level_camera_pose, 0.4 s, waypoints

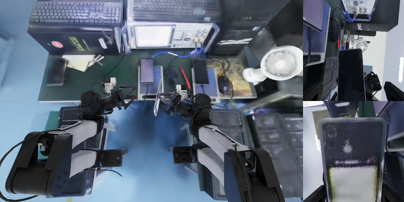R 52 596 194, -89 18 42, 10 98 -19, 80. L -73 581 224, 87 12 48, 8 -99 10, 91. Camera 997, 2 95 30, 100 -2 0
R513649299411518542510598481080 L482645306587512548508401510091

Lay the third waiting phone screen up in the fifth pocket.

R507641299407504537503600497068 L488641306591504541503400503092
